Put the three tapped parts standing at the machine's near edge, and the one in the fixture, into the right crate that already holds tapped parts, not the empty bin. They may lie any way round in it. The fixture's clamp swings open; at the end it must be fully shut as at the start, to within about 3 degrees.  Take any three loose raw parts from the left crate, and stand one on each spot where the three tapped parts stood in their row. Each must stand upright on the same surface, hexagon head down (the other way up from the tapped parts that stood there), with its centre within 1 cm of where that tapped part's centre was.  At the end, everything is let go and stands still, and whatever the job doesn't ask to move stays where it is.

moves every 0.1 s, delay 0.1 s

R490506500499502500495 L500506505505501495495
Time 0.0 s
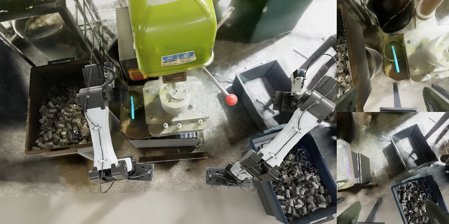C571 R606720335502588548600502494092 L441723345504590544600499495092

R479512500499504499495 L500513511509502491495
R460522496501507499490 L507525519516507483490
R445525491504511498490 L516530524522513477490
R438530484508513501490 L533535524522521475490
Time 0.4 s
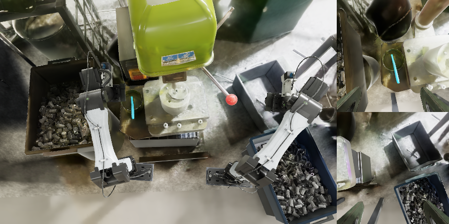C571 R595729335503588547600500493080 L438732354513580558599490492080

R440535481510515505490 L546536523521527474490
R446542480511515509490 L557530519520530476490
R449546481512513512490 L561524515520531478490
R454545485512510512490 L564516512519532480490
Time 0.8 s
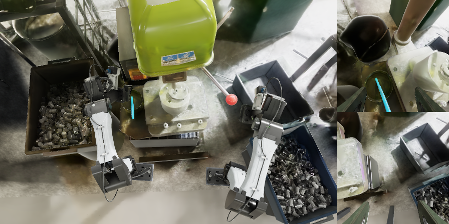C571 R575741331503582558599505488067 L448743363539561569592478468068

R458543489511506512490 L565513508518533481490
R458538495512501509490 L564508504517533483490
R457536499512496507490 L563506500516534484490
R453530499512492504490 L566509496514534486490
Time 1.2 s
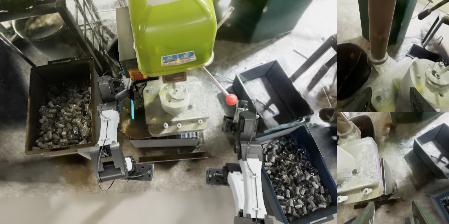C571 R556757328491570571598518495050 L469747372571532563570483431052

R451528498512489503490 L568514493512533488490
R450526496510488501494 L563520491504524491490
R453526494507489500500 L556524492498515494490
R471530501496496494500 L540519495495507496490
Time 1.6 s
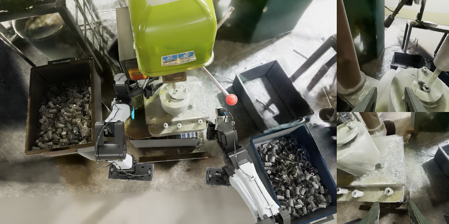C571 R536766327473560575596520519041 L490752372588516544546491412037

R488536508487502489500 L528516499494502498490
R499532512485505488500 L513511502494499499490
R498516514491504491500 L506506502496499499490
R495495516499503497500 L502503501497499499490
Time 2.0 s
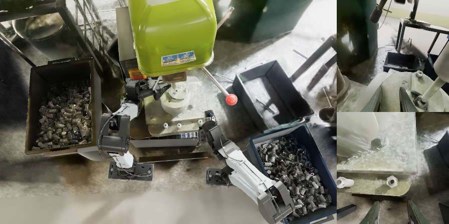C571 R534783326484579560598508516041 L496756372589517542544487411022

R495486514504503500500 L502502500498500499490
R495482512506502502500 L502502500498500499490
R495483512506502502500 L502502499498500499492
R494483511506501503500 L501501499498500499494
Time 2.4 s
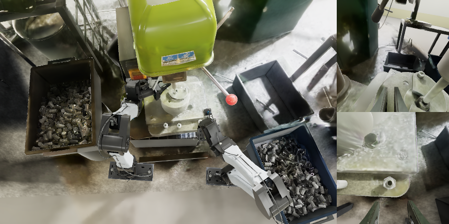C571 R535784327486580558599507515041 L497756372589517542544487411009

R494483511506501503500 L501501499499500500495
R496486508504501502500
R498491505503501501500
R499495503
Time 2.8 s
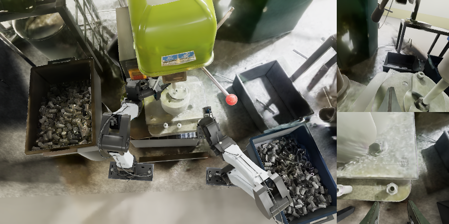C571 R533780329485577562599508514041 L497756372589517542544486411000

R500498501
hold
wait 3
R497507504495500497500
R495513507491501495500
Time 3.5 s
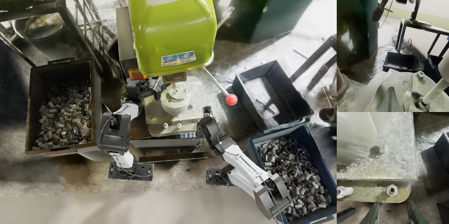C571 R533779330485577563599508513041 L497756372589517542544485412000

R495517507488501493500
R499519503489502494500
R500515503492502495500
R502514502493502496500
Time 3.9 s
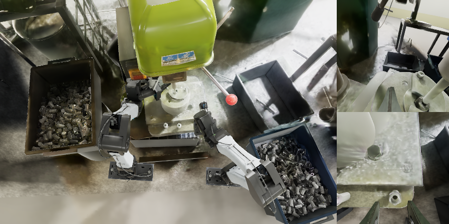C571 R531783333490583555599504512041 L497756372589517542544485412000

R503514501494501496500
R504514500494501496500
R504514500494501496500
R504512501494501496500
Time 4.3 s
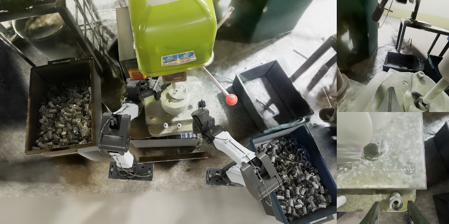C571 R530786334493586551599501511041 L497756372589517542544485412000

R504510500496501497500
R504508498497501498500
R505507497497501498500
R505507498497501498500
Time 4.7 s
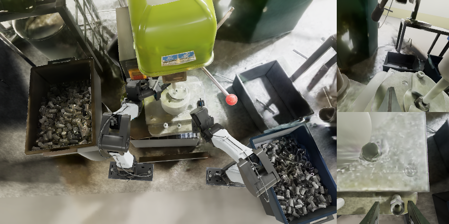C571 R530787335494586550599501511041 L497756372589517542544485412000

R505507498497501498500
R505507497497501498500
R504505498
R504504498
R503502499
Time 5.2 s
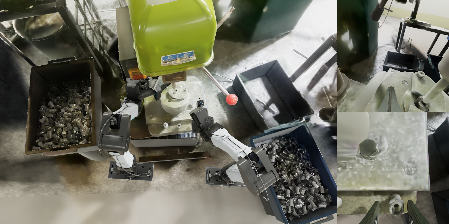C571 R531788334495587548599500511041 L497756372589517542544485412000

R502501500
hold
hold
hold
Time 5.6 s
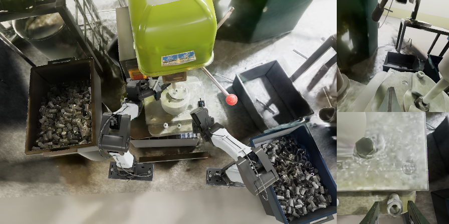C571 R531788334496588548599499510041 L497756372589517542544485412000

hold
R500500500500500500495 L500501499
R500500500500500500495 L500503498
R500500500500500500490 L501507496
R500500500500500500490 L502509495
R500500500500500500490 L502510493
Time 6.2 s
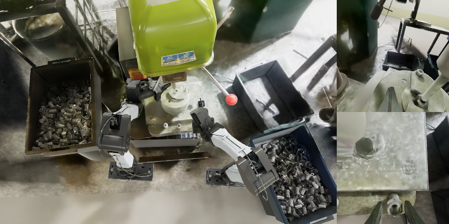C571 R531788334496588548599499510028 L497757371589517542544486411000

R500500500500500500490 L501511492
R500492500503500502490 L499511489499498500500
R500485499506500504490 L498512485497497500500
R500470498512499508490 L499513480495495500500
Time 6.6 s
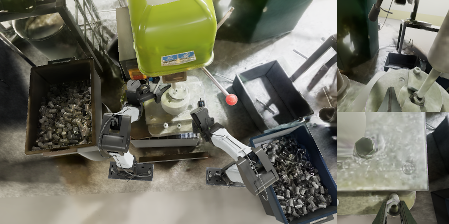C571 R531787334495587549599500510020 L497758369588515545546491412000

R502461495516499510495 L500513479493493501500
R524477488509505508495 L502513478492491501500
R545497483500511504495 L503513479491489502500
R563521477487517501505 L504513479491487502500
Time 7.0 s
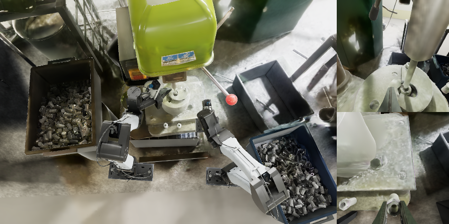C571 R535775335490578561600508506020 L497758363585516551553492415000

R567532474481520502500 L504513480491486502500
R567534470479522503500 L505512481491484501500
R565533465479522504500 L505511483492482501500
R564529463481522504500 L507510485493480500500
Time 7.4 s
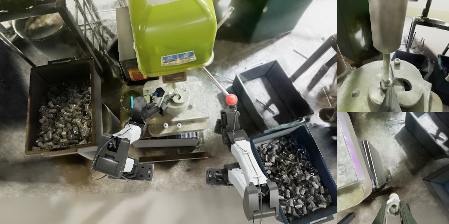C571 R562782327508589546596506471020 L500758355578520560562491422000

R563527463483522503500 L506510488493479499500
R562525463486521500500 L507508491494477499500
R563524464486520498500 L507507493495476499500
R564523464487520499500 L507505497496475499500
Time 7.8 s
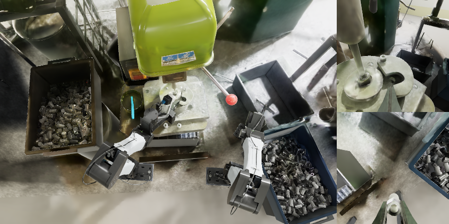C571 R587789316519595523579499439020 L506759348568522570573490432000

R568522463487521499500 L505502501497474498500
R571517465492522500500 L501499506498476498500
R573514466495523500500 L500496510499479498500
R571512464500523501500 L498489513501484496500
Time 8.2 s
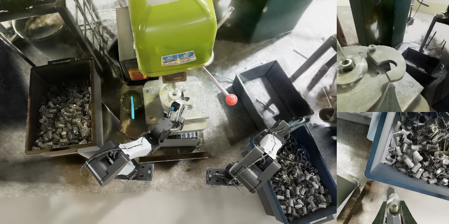C571 R610797302521598503555491417020 L511763344555527579583490445000

R570511463503523501500 L498487513502489496500
R569510462508522500500 L498489511501492496500
R568511465511520498500 L501489509501495496500
R546524479510511498500 L501490509501495496500
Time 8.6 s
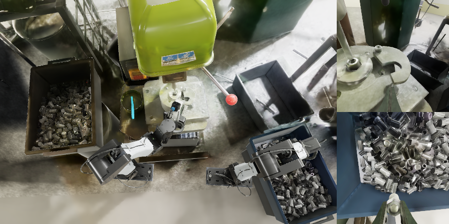C571 R638802285522597497520492402020 L511763345549526583587490452000

R524538494508503499500 L501490509501496496500
R503549505506497502500 L501490508501496497500
R494553508505496503500 L500492505501497497500
R487546506503496505500 L499497503
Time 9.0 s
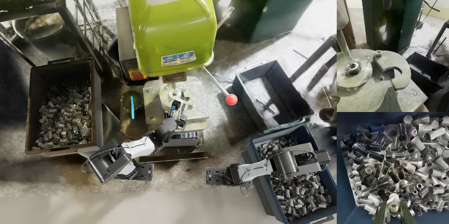C571 R649815283528596501514497401020 L511760347546524585589487455000

R481539503502496506500 L500502500
R483524503502497505500 L501502499
R486513504502497503500 L501501499
R487507504502497503500
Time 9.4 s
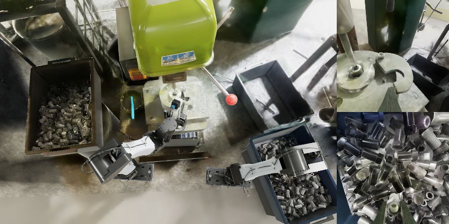C571 R647823283525597500515497401020 L511760347545524586589487456000

R487507504503497503500
R486507504502497503500
R486507504502497503500
R488506503502497503500
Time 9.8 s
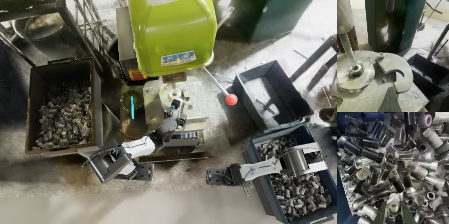C571 R646824283525597501515497401020 L511760347546524586589487456000

R493503503502497502500
R497501503
hold
hold
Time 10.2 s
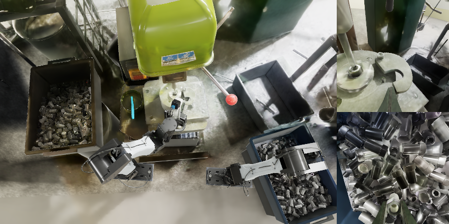C571 R644825284523597504518500402020 L511760347546524585589487456000

hold
hold
hold
R500500499499501500521 L495494497502500499531
R500500499500501500521 L492488495503500497531
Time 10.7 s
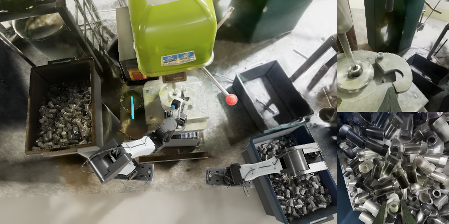C571 R644825284523597504518500402028 L511760347546524586589487456012

R500500499500501500512 L477479493505498494517
L463475492505496493500
R500489499 L442485502499489497500
R499479499 L429495512493484500500
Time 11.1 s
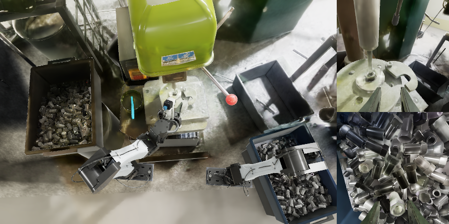C571 R644825284522597504518500402039 L500751347542517589591483461029

R500457499 L422502514489481501500
R506438501500501495500 L422501511488481500500
R497437510497497494500 L425494504487481498500
R485446519494492495500 L426485501488481497500
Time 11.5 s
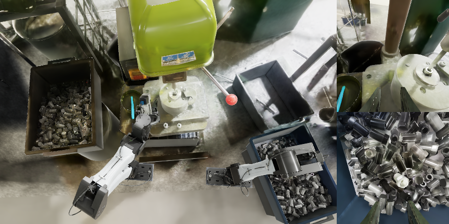C571 R639812283518598503519499402039 L469756350514536592598484491029

R464462530489486496500 L428480496488481497500
R448475534486483497500 L428481491487481498500
R438482532486481495500 L430484486483482499500
R438482529488481492500 L429485484480483501500
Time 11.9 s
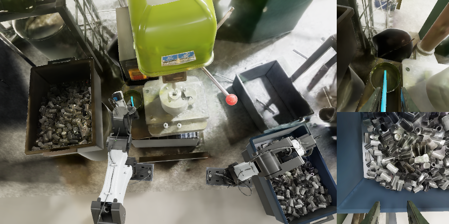C571 R622803296518598496542489410039 L440753345488555583595483525029

R439479526494481488500 L430486483478486501500
R439479526499481487500 L429491481475487500500
R437480524506482489500 L430493477476489498500
R436481524511482492500 L429493475477491497500
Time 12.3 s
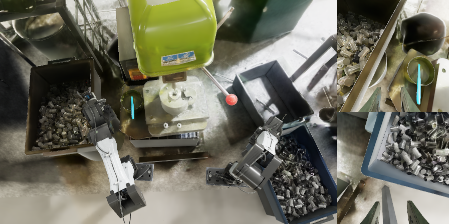C571 R598797306527596500566482428039 L413752336474579556585491552029

R435482523516483497500 L430496469478492494500
R433484523519484500500 L430498466480493493500
R430486522520484504500 L438510466482495489500
R428487520520484507500 L446520468483497487500
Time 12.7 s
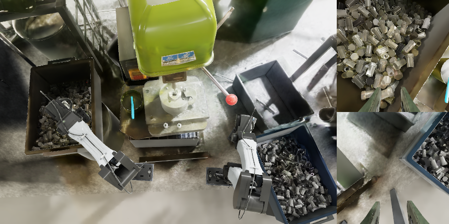C571 R573793315524594526585493448039 L389753323477593529574497568029

R428486518521484507500 L469532482486502485500
R428484518523483507500 L488537495489505486500
R430482514524483505500 L501532502492506489500
R432479511525484503500 L503525502494504491500
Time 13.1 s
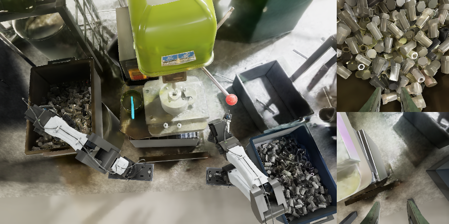C571 R546789321503585552597511477039 L382765318494599515572494569029

R435476504526485502500 L503513502497503495500
R438474499527487502500 L503507502498503497500
R441471491527489503500 L503502502499503499500
R444469486527490504500 L503502502499503499500
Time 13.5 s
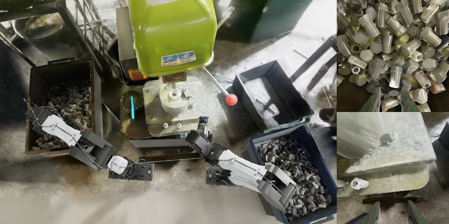C571 R522782320483570569598520504039 L382768318497599513572493569029

R459481495522497499500 L503502502499503499500
R472493507516504493500 L503502502
R488502517510509490500 L502502501
R491497521507510494500 L502501501
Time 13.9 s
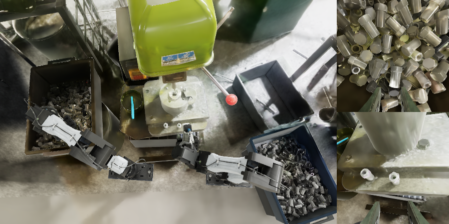C571 R507783318480558579598511517039 L382768318498599513573493568029

R495491516506508498500
R495487512505506501500
R496485510505505503500
R496485509504505503500
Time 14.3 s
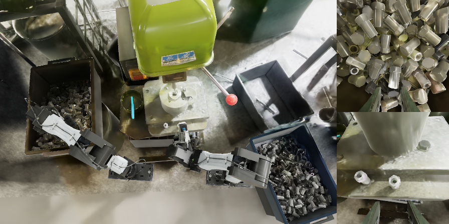C571 R506784320485558580599506514039 L382769318498599513574493567029

R496486508504504503500
R496486508504504504500
R498489506503504503500
R499493504502503502500
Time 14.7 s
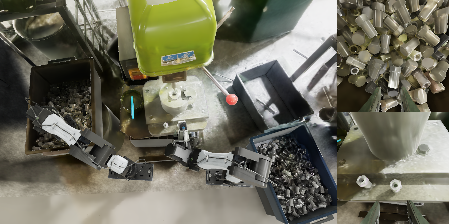C571 R506782321486556582599508512039 L382768318498599513574493567029

R499495502
hold
hold
hold
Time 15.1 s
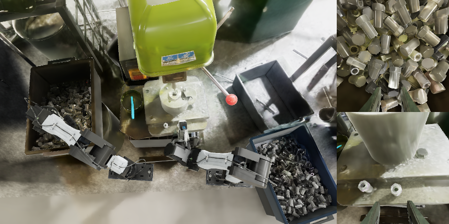C571 R505781322487555583599509510039 L382768319498599513574493567029

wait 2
R499508507499502497500 L500502501500499499500
R499514512498504494500 L501503502499498498500
R500515511498504493500 L501503502
R500513510498504495500 L502505502499497497500
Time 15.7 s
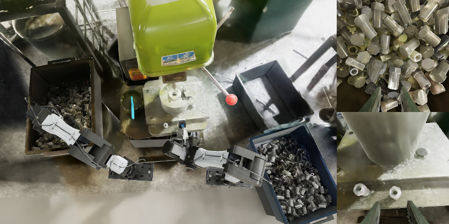C571 R505784325492557582600504507039 L382769319500599512574492567029

R500511511498504496500 L502507502499496497500
R501509508499503497500 L501507502499497497500
R502509507499503497500 L501507501499497497500
R502508507499502497500 L501506501499498497500
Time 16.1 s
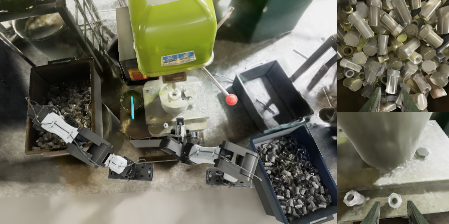C571 R505786328497558582600501503039 L383771319502599510573491568029

R501508508499503497500 L501506501499498498500
R501507505499502498500 L501504501
R501505502 L501505501499498498500
R502504500 L501507500498498497500
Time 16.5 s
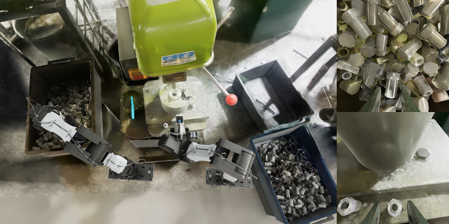C571 R505787330500558581600500500039 L383773320504599509573491568029

R502504500 L501508501499498497500
R502504500 L501507500499498498500
R502504499 L501505500499498498500
R501504499 L502504500
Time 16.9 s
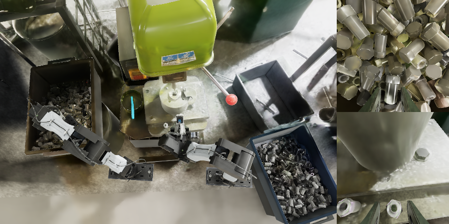C571 R505788330500558581600500500039 L383775320507599508573490568029

R501503499 L501503500
hold
hold
hold
